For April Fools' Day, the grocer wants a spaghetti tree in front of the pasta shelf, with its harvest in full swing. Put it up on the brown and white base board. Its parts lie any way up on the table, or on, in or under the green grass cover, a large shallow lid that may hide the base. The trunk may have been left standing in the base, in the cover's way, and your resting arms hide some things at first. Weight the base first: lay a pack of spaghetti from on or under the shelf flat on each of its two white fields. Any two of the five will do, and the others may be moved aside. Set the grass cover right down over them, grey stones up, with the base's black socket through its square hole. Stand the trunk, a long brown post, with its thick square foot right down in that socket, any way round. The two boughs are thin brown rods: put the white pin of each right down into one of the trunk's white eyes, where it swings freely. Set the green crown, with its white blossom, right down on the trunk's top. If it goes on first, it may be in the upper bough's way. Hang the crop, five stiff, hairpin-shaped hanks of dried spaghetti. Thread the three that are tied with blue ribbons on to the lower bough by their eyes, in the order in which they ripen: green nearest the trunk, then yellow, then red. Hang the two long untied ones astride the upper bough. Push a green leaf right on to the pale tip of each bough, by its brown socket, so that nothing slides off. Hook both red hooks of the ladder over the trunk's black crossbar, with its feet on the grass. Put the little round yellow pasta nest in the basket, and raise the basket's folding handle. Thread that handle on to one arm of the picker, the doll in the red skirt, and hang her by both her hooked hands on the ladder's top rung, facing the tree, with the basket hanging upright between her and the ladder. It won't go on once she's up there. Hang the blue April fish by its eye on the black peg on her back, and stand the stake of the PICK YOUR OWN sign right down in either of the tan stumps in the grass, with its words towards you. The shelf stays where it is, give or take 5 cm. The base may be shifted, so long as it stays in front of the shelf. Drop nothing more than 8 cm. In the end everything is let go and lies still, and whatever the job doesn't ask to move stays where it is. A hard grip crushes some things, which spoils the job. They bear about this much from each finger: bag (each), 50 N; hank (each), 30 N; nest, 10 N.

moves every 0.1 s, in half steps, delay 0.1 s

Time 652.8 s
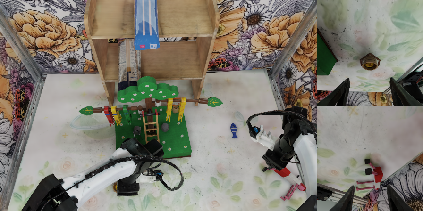C558 R606706322512599505570489571056 L471715302470595497510500401068

R544518485479492496500
R532512489483494498500
R526510488484496499500
R522508486486496501500
R519508486488498501500
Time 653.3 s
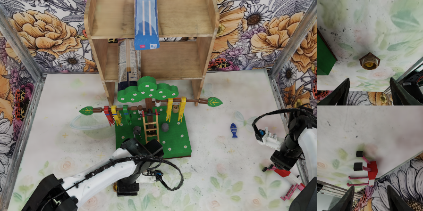C558 R614710321516599495567492574056 L471715302470595497510500401068

R515508486488498501500
R510506487490498503500
R510506487489500506500
R510508487489502506500
R509508486489504506500
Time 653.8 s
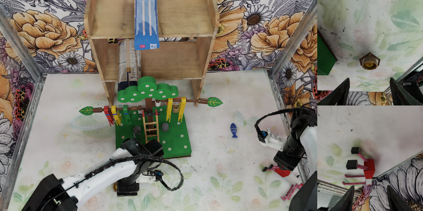C558 R618712321518598492566494574056 L471715302470595497510500401068

R502506486489502506500
R498502484492502506500
R496500485494500505500
R495498484494502505500
R494498485494502505500
R494498485492502506500
R494498485492502506500
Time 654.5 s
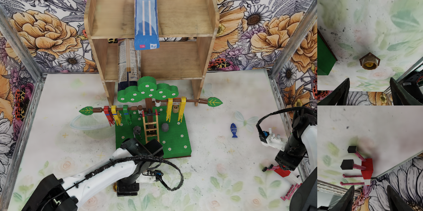C558 R620713321518598490567495574056 L471715302470595497510500401068

R495500486494500505500
R493502490496500505500
R494502495
R495502496
hold
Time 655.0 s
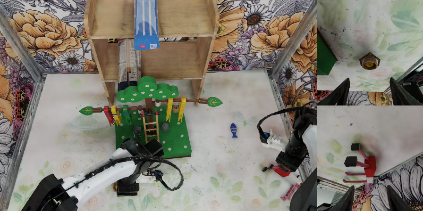C558 R619713319516598487568498574056 L471715302470595497510500401068

hold
hold
hold
hold
hold
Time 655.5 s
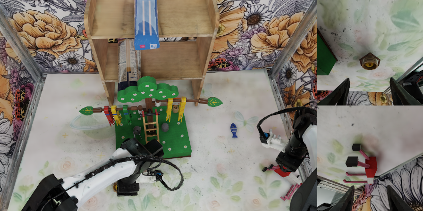C558 R619713319515598487567499574056 L471715302470595497510500401068

L499520508504498499500
L499538518509494498500
L499536518509494498500
L496536518506496501500
L492536513504496505500
L486538508500498507500
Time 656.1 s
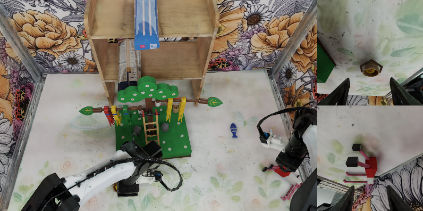C558 R619713319515598487567499574056 L471720302472596498511501401068

L484536505500498507500
L486532508
L489526508
L488522507501498504500
L485520504499498506500
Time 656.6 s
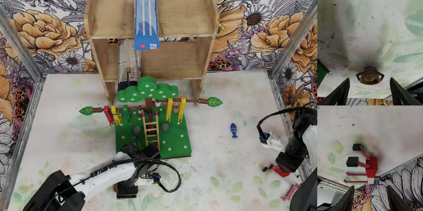C558 R619713319515598487567499574056 L470725302471596497512501401068

L482520499498498507500
L483520498496498508500
L487516500498498507500
L490512503499498506500
L491508504499498506494
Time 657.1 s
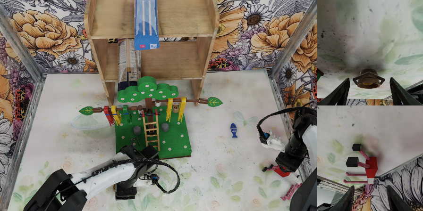C558 R619713319515598487567499574056 L468727301470595496513500401068

L491508504499498506494
L491506504499498506488
L492506503499500506488
L492504503501500504490
L495502504
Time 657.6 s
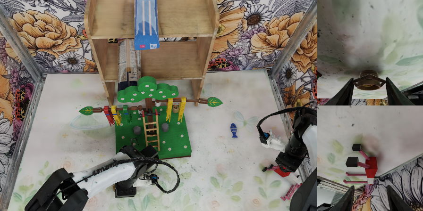C558 R619713319515598487567499574056 L467728301469595495513499401052

L497500502
hold
hold
hold
L500500500500500500494
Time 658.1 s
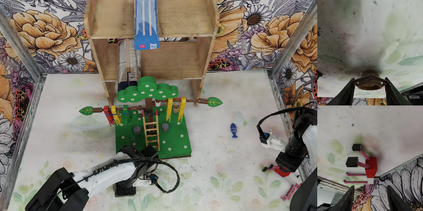C558 R619713319515598487567499574056 L467728301468594496513500401050

L500500500500500500494
L500500500500500500488
L500500500500500500494
L500500500500500500488
L500500500500500500494
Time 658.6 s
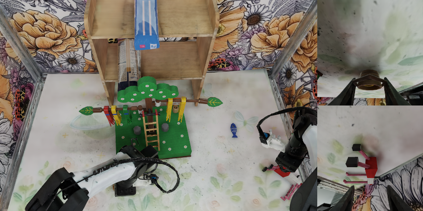C558 R619713319515598487567499574056 L467728301468594496513500401047

L500500500500500500494
L500500500500500500494
L500500500500500500504
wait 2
L516508505500504487500
L531516512502506473500
L533516510504506462500
L530512510507504452500
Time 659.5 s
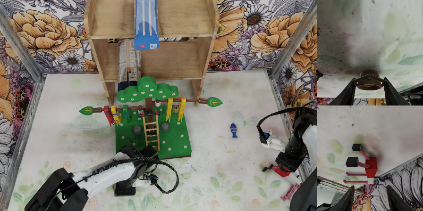C558 R619713319515598487567499574056 L467728301469595496511500401047

L530510510506504448500
L532510509506504445500
L532508509506506448500
L530508507506506448500
L530506507506506448500
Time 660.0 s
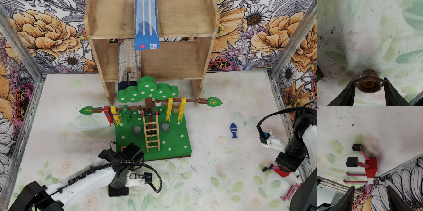C558 R619713319515598487567499574056 L467727302494600500511500401047

L530504507508506447500
L530502507508508447500
L530500507509508448500
L530498507509510448500
L529496506510510450500
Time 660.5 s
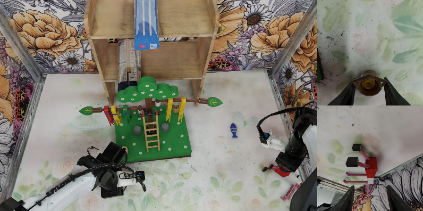C558 R619713319515598487567499574056 L467727302521598503512500401047

L529494506512510449500
L528492507512510449500
L528490507513512448500
L526488505514512449500
L524486505514512449500
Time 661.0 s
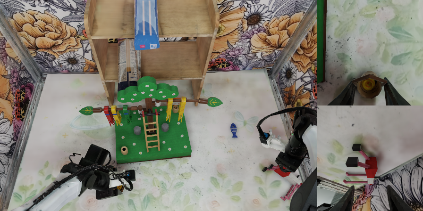C558 R619713319515598487567499574056 L467726302546589506513501401047

L520484503516512451500
L518484504517512452500
L517482502517512452500
L515480504518510454500
L514480502517510452500
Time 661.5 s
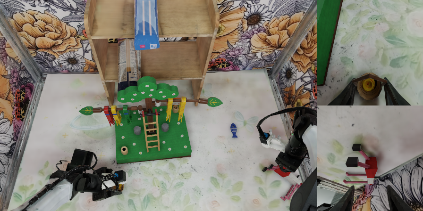C558 R619713319515598487567499574056 L468726302567573510513502401047

L512480503518510454500
L510480503518510454500
L507484500516508458500
L504486499513506460500
L503492498508504471500
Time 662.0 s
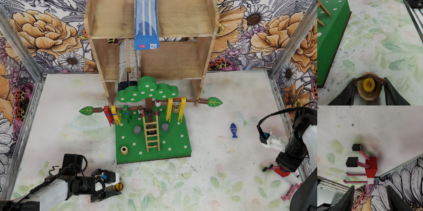C558 R619713319515598487567499574056 L467726302583554512513502401047

L499498496504502479500
L498502494502500486500
L499502496501500492500
L501502494
L501502494
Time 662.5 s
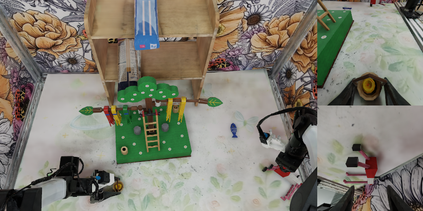C558 R619713319515598487567499574056 L467725302589545513514501401047

L501502494
L501502494
L501502494
L501502494
L501502494
L502502496
L500502497
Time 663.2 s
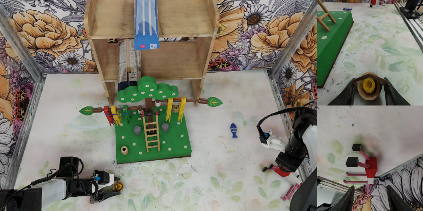C558 R619713319515598487567499574056 L467725302589544513514502401047

hold
hold
hold
hold
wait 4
L499502498497500500521
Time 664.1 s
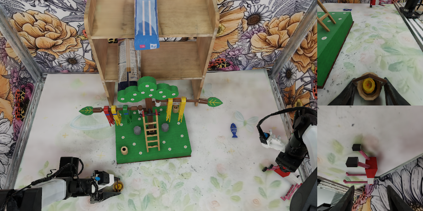C558 R619713319515598487567499574056 L467725302589543513513503401047

L499502498497500500521
L501498502499500498514
L503486510506500495500
L504484515511500494500
L504484512511500494500
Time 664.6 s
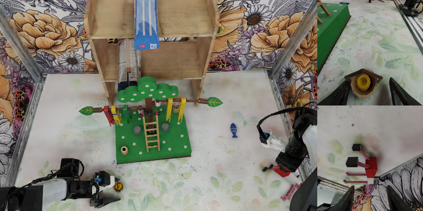C558 R619713319515598487567499574056 L466728300588547511514497401066

L504484512508500494500
L504484509506500495500
L504488505504500495500
L504490502
L503492500
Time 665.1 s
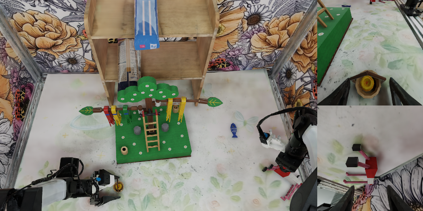C558 R619713319515598487567499574056 L466727301588546513514501401066

L502496499
hold
hold
hold
hold
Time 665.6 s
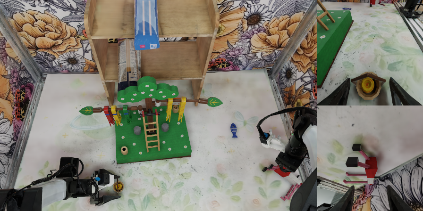C558 R619713319515598487567499574056 L467726301589544513514502401066

R509520508505498496500
R518540517508496494500
R518538517508496494500
R517538512506496495500
R513540508503498498500
R508542501
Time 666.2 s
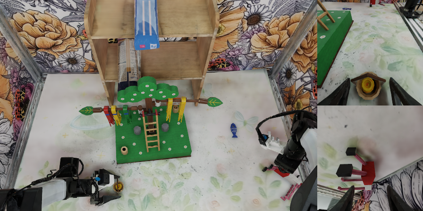C558 R620718320517598491567496574056 L467726301589544513514501401066

R507540500
R508536501498498501500
R507536500
R506530501
R500528497494498502500
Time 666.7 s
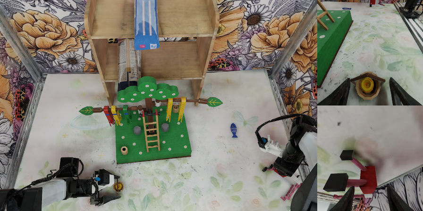C558 R621723319517598491567495574056 L467726301589544513514501401066

R501526494494498502500
R498528491492498503500
R499528488492500503500
R498524491492500503500
R501520494494498502500
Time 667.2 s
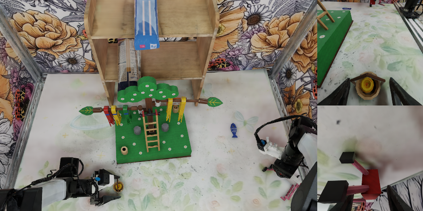C558 R621725318516598489568497574056 L467726301589544513514501401066

R500516497495498504492
R500516497497498502492
R500514497497498502484
R500514497496498501484
R499512498496498501488
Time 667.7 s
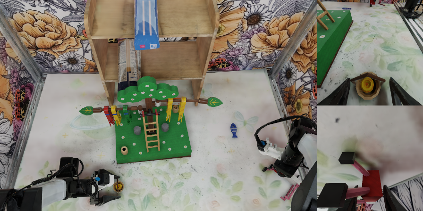C558 R621726317516598489568498574039 L467726301589544513514501401066

R499508498497500502495
hold
hold
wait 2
R501498502500500500492
R501498502500500500492
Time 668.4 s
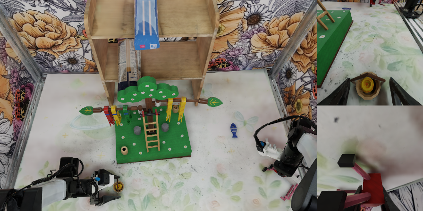C558 R621728317515598487567499574029 L467726301589544513514501401066

R500498500500500500484
R501498502500500500485
R501498502500500500485
R501498502500500500492
R500498500500500500492
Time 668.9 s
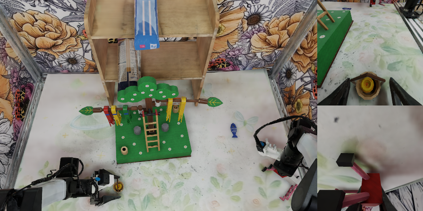C558 R621728317515598487567499574025 L467726301589544513514501401066

R500498500500500500492
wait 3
R484476489495504504490 L491494474494506499500
R468454477490508507490 L479486448492514499500
R469456478492508506490 L481486452492514499500
R465448494504516505490 L472480473492506499500
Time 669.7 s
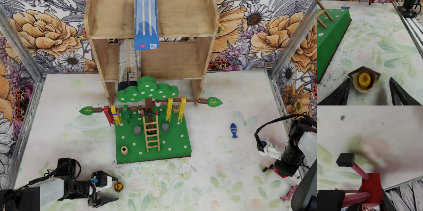C558 R620725316513598484568503573025 L464725299589545511512500401066

R462440513514522502490 L464478492490498500500
R458444531524532505490 L454476522488484504494
R453456540529540506490 L458476537483476508494
R444476532526548511490 L488474527482478509493
R438488527524552515490 L511466522483478510500
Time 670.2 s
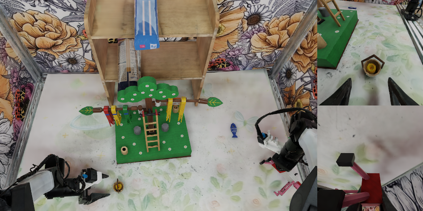C558 R615718319509599490578499563025 L457721302588545516520497402061

R435492526522554519490 L526456518486478508500
R434494525523556520490 L532456516485474504500
R431494524521556522490 L532456516483470498500
R428494524520558523490 L532450519484468492500
R429492526519558526490 L533440518488468487500
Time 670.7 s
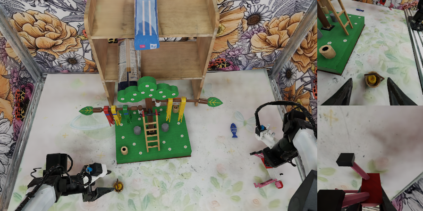C558 R604717323498600498593503538025 L463712304585548523530492405058

R429490526518558527490 L535432516490468483500
R431490524514556529490 L534424515493470478500
R428488524513556530490 L532418516495468474500
R427486522511556532490 L525416526498460471500
R426484521510556533490 L519414536503452470500
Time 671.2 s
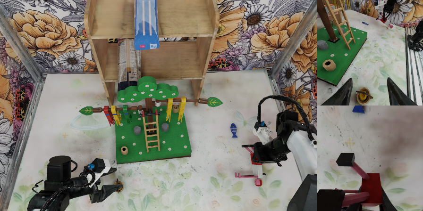C558 R593717325484599505598516508025 L470699303586539533542484411058

R426482521507554532490 L523428540503448470500
R426480521505554534490 L530440540502446469500
R426480518502552536490 L538450537499446466500
R426478515500552537490 L539448538500444463500
R428476514499550538490 L537438542502442459500
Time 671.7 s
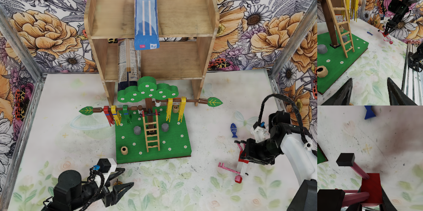C558 R582716326470595510592531478025 L480694302582532547555473421058

R427474512497550540490 L535430544504440455500
R426470511496548541490 L535428544501438452500
R424470509493546540490 L533428540500436450500
R426468508491544542490 L536434538496436451500
R426468505488544541490 L541432534494436449500
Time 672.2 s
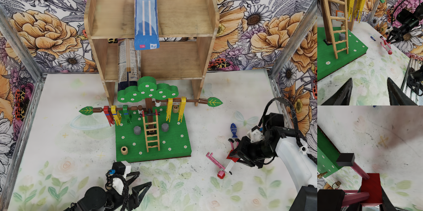C558 R570713326456589513575544451025 L492696301574529560567459438058

R430466503486542541490 L548428534493436448500
R428464501484540542490 L556422531493436448500
R430462500482538543490 L554428529494434449500
R429462496480538543490 L554440525492434453500
R431460494478536544490 L556446521492438456500
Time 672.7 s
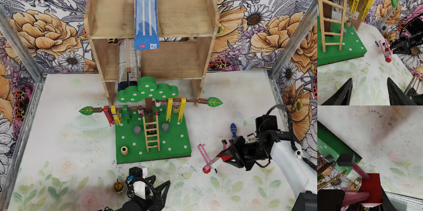C558 R560710325442581513551548429025 L507697301559530575576447461058

R432458493475534544490 L559448516492442456500
R434456492474532545490 L555450514493448460500
R436456488472530543490 L548456511494454465500
R435456484470526543490 L539456508497464470500
R440456483471524542490 L534456505499472476500
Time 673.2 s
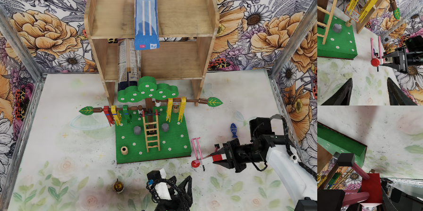C558 R550706322430570512525540412025 L523692302545527585572433483058

R453462490478518534490 L521462504503480480500
R458464487480514530490 L506468505504484485500
R459464488482512529490 L495474504504486489500
R461464484483510528490 L492474503504488489500
R464468485486508525490 L495472504504488489500
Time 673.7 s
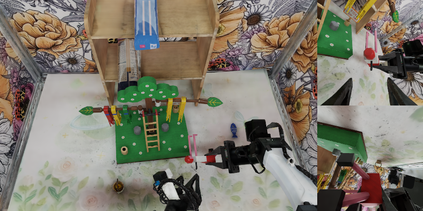C558 R543702319422561508510525404025 L527691302541526587570429488058

R468470487488506524490 L497472502506488488500
R469472488491504522490 L497470502506488488500
R473472490494504522490 L497474502506490491500
R475476486496502518490 L498480504504492492500
R475478484498500517490 L498486504502496493500
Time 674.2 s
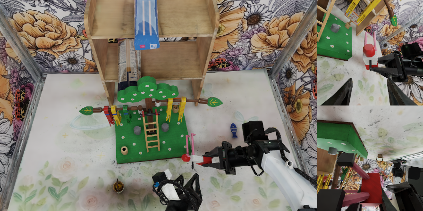C558 R539700317418556506503516401025 L527689302539524589568428490058

R479480486501498514490 L500492503
R483482490502498513490
R485482494506498511490
R486482495506498511490
R486482495506498511490
